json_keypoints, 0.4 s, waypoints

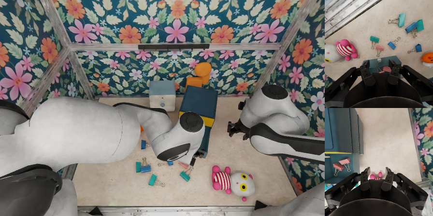R 339 -285 213, 12 -4 -99, -32 -95 0, 51. L 281 -45 178, 17 -10 -98, 46 89 -1, 62. Camera -51 77 889, 65 -1 -76, -3 -100 -1
{"right": {"points": [324.7, -280.1, 332.0, 350.2, -251.4, 212.9, 327.4, -318.6, 212.9]}, "left": {"points": [260.7, -33.4, 296.1, 299.9, -9.0, 178.0, 262.4, -81.9, 178.9]}}

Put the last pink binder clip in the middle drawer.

{"right": {"points": [324.8, -280.1, 332.0, 350.2, -251.5, 212.9, 327.5, -318.6, 213.0]}, "left": {"points": [263.6, -25.2, 216.4, 310.0, -6.5, 98.9, 255.0, -74.1, 98.8]}}
